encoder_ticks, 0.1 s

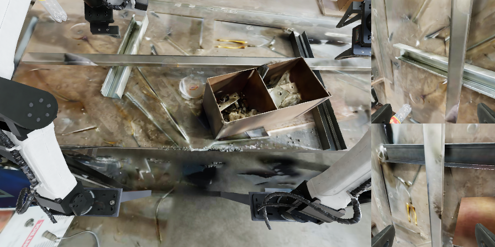R joints -21 124 132 -78 -9 72, 462 -454 204, 37 3 -93, -93 2 -37, 93. L joints -13 124 142 -79 -3 79, 490 204 247, 48 -5 -88, -88 1 -48, 94. Camera 49 -3 551, 37 1 -93, 2 -100 0
1814,3456,3554,1155,1944,2868,93,1896,3462,3658,1153,2009,2945,94

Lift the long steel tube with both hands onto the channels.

1814,3456,3554,1155,1944,2868,94,1897,3466,3642,1128,2010,2939,94
